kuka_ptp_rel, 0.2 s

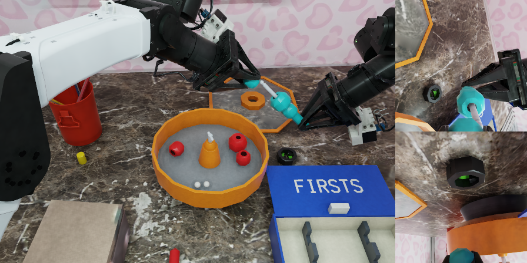R joints -4 122 98 -66 -42 100, 414 -219 99, 5 68 -73, -98 19 11, 16. L joints -33 133 123 -35 38 -37, 446 -102 182, 13 -82 -56, -27 -57 78, 26. Camera -56 19 543, 71 -4 -70, -6 -100 0

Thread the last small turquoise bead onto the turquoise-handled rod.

R: GRIP(0.3)
L: PTP_REL {A1 -0.48, A2 0.66, A3 0.45, A4 0.51, A5 -0.32, A6 -0.39}
L: GRIP(15.4)
